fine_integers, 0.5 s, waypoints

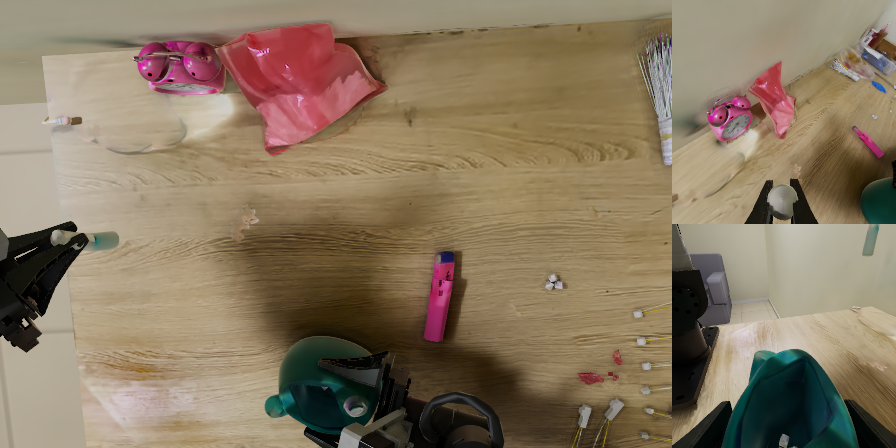R 180 114 90, -3 99 -14, 100 3 0, 81. L 323 372 230, 70 -54 -47, -48 -84 26, 13. Camera 480 134 809, -14 2 -99, 24 -97 -5
18010,11359,9000,-12853,-13302,-11173,8090,32346,37193,22975,23081,-4230,12568,1343

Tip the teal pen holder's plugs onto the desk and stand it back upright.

18941,9693,14649,-14002,-12241,-10634,7397,32341,37187,22969,23085,-4257,12588,0
